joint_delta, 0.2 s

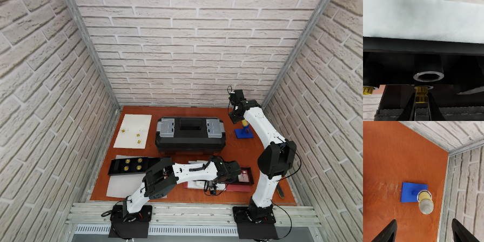R joints 12 111 109 -60 30 -14, 473 -291 222, 49 -40 -77, 17 -83 54, 67. L joints -73 123 98 -58 -33 105, 212 -92 85, 55 4 -84, -7 100 1, 15. Camera -118 60 895, 63 0 -78, 1 -100 1

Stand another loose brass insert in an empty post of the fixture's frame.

R500500500500500500499 L499479487507505505494
